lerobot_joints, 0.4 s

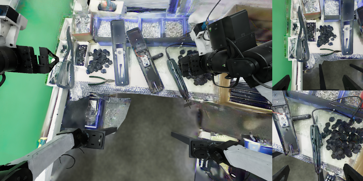R joints 28 89 85 -60 4 7, 335 -149 208, 43 15 -89, 34 -94 0, 95. L joints 13 75 97 -84 6 12, 271 352 307, 49 1 -87, -2 -100 -2, 95. Camera 106 28 639, 24 6 -97, 8 -100 -4
{"right_j1.pos": 27.6, "right_j2.pos": 88.6, "right_j3.pos": 84.9, "right_j4.pos": -59.9, "right_j5.pos": 3.9, "right_j6.pos": 6.7, "right_grip.pos": 100, "left_j1.pos": 12.6, "left_j2.pos": 75.4, "left_j3.pos": 97.5, "left_j4.pos": -83.6, "left_j5.pos": 5.7, "left_j6.pos": 12.2, "left_grip.pos": 100}

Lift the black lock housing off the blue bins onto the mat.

{"right_j1.pos": 37.7, "right_j2.pos": 107.9, "right_j3.pos": 94.5, "right_j4.pos": -46.9, "right_j5.pos": 5.7, "right_j6.pos": 9.0, "right_grip.pos": 100, "left_j1.pos": 12.6, "left_j2.pos": 75.4, "left_j3.pos": 97.5, "left_j4.pos": -83.6, "left_j5.pos": 5.7, "left_j6.pos": 12.2, "left_grip.pos": 100}
